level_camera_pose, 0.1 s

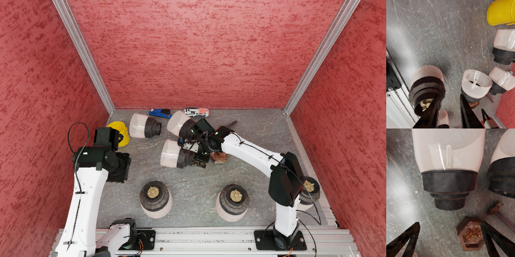R 26 751 446, -30 92 24, 23 -18 96, 94. L -253 657 316, -1 95 31, 8 -31 95, 32. Camera 882, 1 78 62, 100 -1 0
R507688361470592524523482596094 L437664329499595531508469595032

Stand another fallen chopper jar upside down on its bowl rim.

R505691362470592524522482596095 L437664329499595531508469595031
